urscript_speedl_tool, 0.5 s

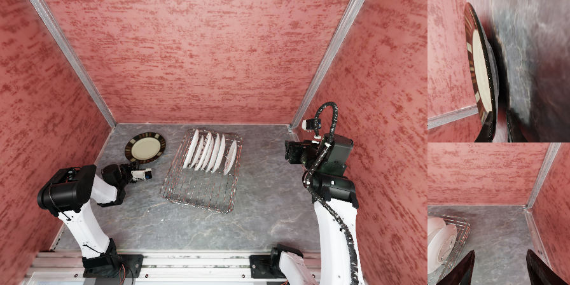R 297 472 388, 3 42 91, 100 -4 -1, 59. L -397 778 489, 11 39 91, -3 92 -39, 17. Camera 799, 1 77 63, 100 -1 0

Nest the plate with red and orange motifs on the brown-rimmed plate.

speedl(in_tool([0.000, -0.001, -0.001, 0.01, -0.01, 0.00]), a=5) # right
rq_move(91) # right
speedl(in_tool([0.084, -0.139, -0.099, -0.14, 0.15, -0.62]), a=5) # left
rq_move(212) # left
